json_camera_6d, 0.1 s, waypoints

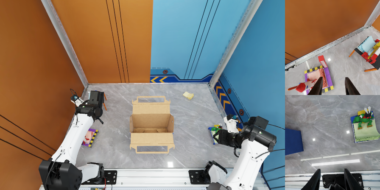R 397 222 686, -14 24 96, 96 28 6, 42. L -340 98 765, -65 9 75, 54 -65 54, 37. Camera 875, -1 -65 -76
{"right": {"position": [0.397, 0.222, 0.686], "rotation": [0.254, -0.928, 0.272, 0.958, 0.281, 0.063], "gripper": 0.042}, "left": {"position": [-0.340, 0.098, 0.765], "rotation": [-0.534, -0.757, -0.377, 0.536, -0.647, 0.542], "gripper": 0.037}}

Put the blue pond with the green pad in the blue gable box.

{"right": {"position": [0.427, 0.208, 0.703], "rotation": [0.116, -0.985, 0.129, 0.981, 0.134, 0.141], "gripper": 0.043}, "left": {"position": [-0.369, 0.110, 0.770], "rotation": [-0.554, -0.711, -0.433, 0.412, -0.686, 0.600], "gripper": 0.038}}
